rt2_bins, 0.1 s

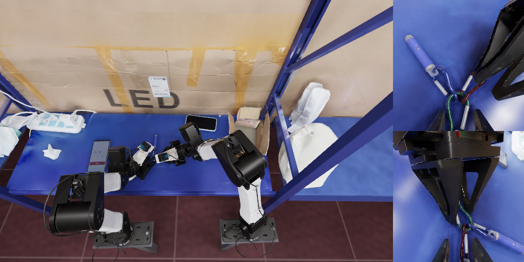R 295 103 29, 1 84 -54, 87 26 43, 27. L 287 153 14, 57 -51 -64, -66 -75 2, 33. Camera -110 -15 897, 52 -3 -85, -3 -100 2

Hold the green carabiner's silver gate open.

0 128 128 127 127 129 128 186 128 128 128 128 128 128 167
